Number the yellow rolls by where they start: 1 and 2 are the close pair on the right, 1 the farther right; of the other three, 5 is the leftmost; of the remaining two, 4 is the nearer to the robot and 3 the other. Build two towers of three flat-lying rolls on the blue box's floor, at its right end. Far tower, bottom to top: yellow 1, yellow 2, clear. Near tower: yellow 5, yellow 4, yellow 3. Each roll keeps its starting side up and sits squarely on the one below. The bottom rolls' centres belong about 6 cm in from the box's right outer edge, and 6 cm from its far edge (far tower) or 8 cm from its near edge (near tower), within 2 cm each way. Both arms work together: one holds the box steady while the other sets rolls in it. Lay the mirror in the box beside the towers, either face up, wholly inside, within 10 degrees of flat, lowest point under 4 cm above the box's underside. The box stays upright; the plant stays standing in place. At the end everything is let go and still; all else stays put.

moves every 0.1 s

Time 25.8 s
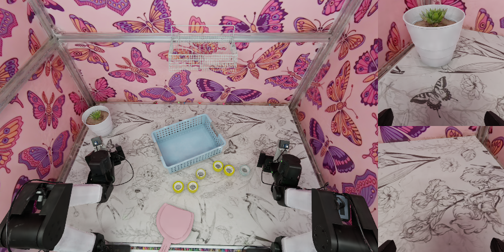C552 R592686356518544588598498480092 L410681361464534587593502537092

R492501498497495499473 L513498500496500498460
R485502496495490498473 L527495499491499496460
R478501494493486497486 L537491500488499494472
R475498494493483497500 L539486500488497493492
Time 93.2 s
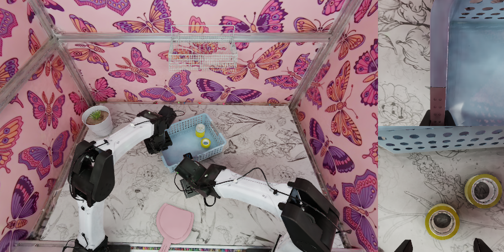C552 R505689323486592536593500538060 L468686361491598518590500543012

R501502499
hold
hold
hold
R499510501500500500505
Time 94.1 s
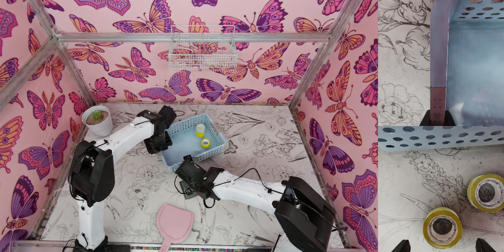C552 R505694324486592537593500537065 L468686361491598518590500543012

R499520503
R499517503
R499516503
R500517503
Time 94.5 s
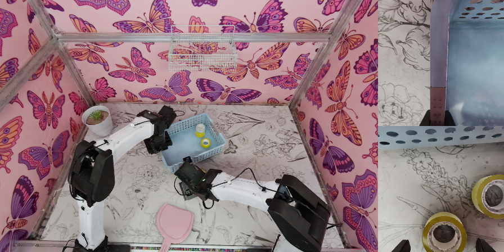C552 R504697324485591538593500537065 L468686361491598518590500543012

R501517503
R502515502
R502512501
R502510501
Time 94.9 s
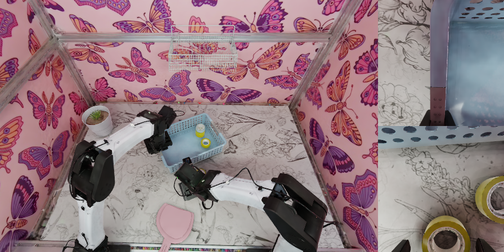C552 R504699325485591538593500537065 L468686361491598518590500543012

R503509501
R503510501
R504510500
R503508500
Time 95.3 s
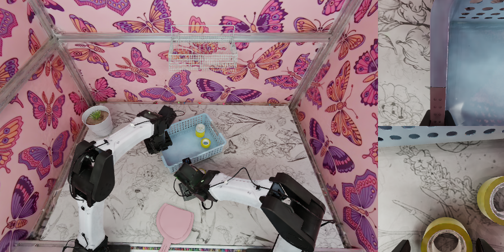C552 R504700324486592537593500537065 L468686361491598518590500543012

R502504500
hold
hold
hold
R500500500500500500465
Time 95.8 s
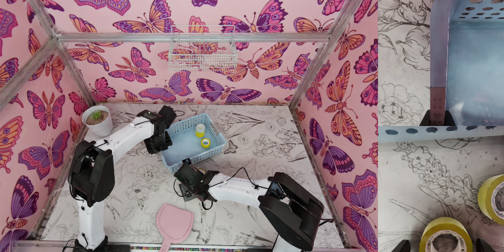C552 R504701324486592537593499537057 L468686361491598518590500543012

R500500500500500500465
R500500500500500500481
R500500500500500500486
R500500500500500500486
R500500500500500500486
R500489501
R500477501
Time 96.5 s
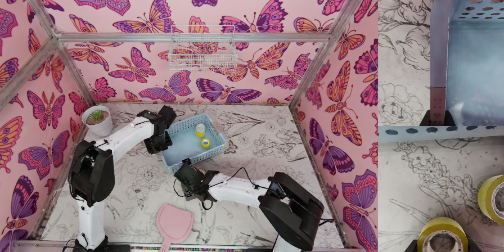C552 R504701324487592536593499538045 L468686361491598518590500543012

R503463506
R504451512
R508437523501500503490
R513432529501500503490
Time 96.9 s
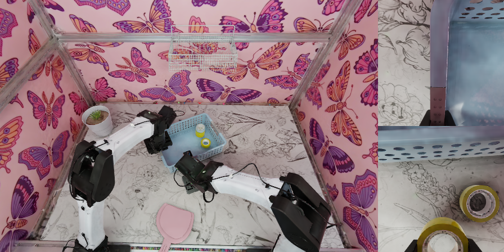C552 R506689329488592537593498536045 L468686361491598518590500543012

R516441530
R517453527
R516467526498497500490
R514474529498497500490
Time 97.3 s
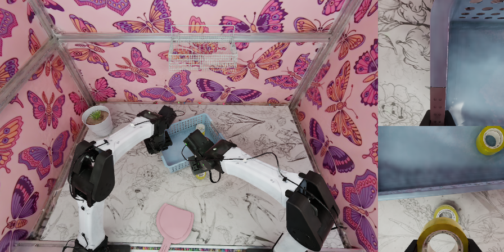C552 R512676341488591539594498534045 L468686361491598518590500543012

R511482534498497501490
R510491537497497501490
R509495537497496501490
R508497538498496501490
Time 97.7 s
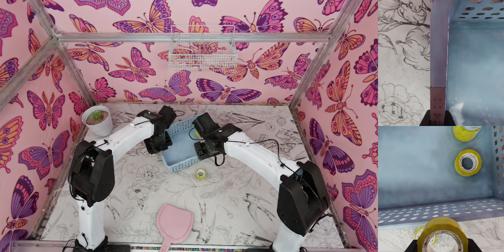C552 R517675354489592537594498534045 L468686361491598518590500543012

R506497538499496502490
R504497536500496503490
R501497526500496503490
R500497522500497503490
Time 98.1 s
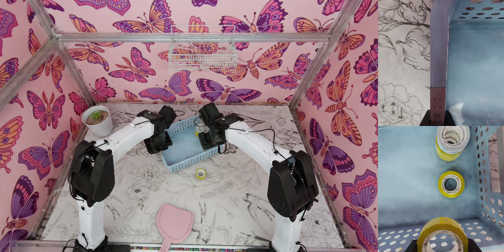C552 R521676365489592537594497534045 L468686361491598518590500543012

R499496519500497503490
R498495519500497503490
R500495518500498503490
R499495514500498503490
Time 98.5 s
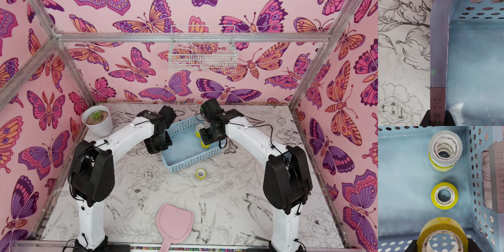C552 R523677371489592536593497535045 L468686361491598518590500543012

R498495511500498503490
R497495510500498503490
R497495510500499503490
R498495511500499503490
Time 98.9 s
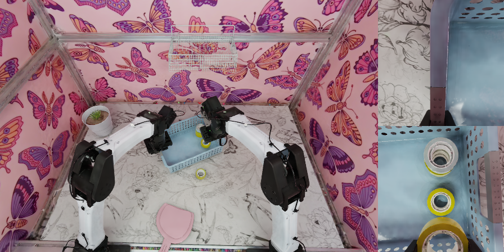C552 R523678374489593536593497536045 L468686361491598518590500543012

R498495510500499503490
R498494507500499503490
R497494504500499503490
R496494502500499503490
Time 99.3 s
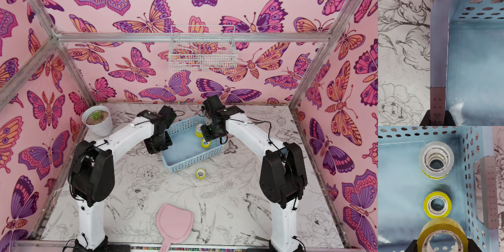C552 R524678375489593536593497536045 L468686361491598518590500543012

R495493502500499503490
R495493502500499503490
R495493503500499503490
R496494502
R498497501
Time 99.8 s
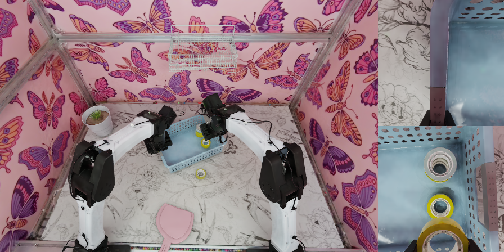C552 R523676376486592536593499537045 L468686361491598518590500543012

hold
hold
hold
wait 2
R495512505503500501490
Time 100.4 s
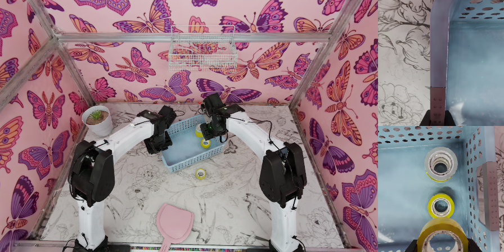C552 R523676376486592536593500537045 L468686361491598518590500543012

R490525508505500502490
R491525507504500502490
R492530506
R493527508503500501490
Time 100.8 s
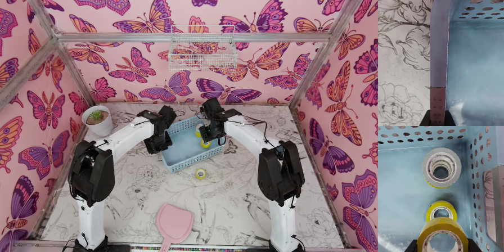C552 R522683378485591538593500537045 L468686361491598518590500543012

R493526507503500501490
R495524504
R497521502
R499518500500500500490
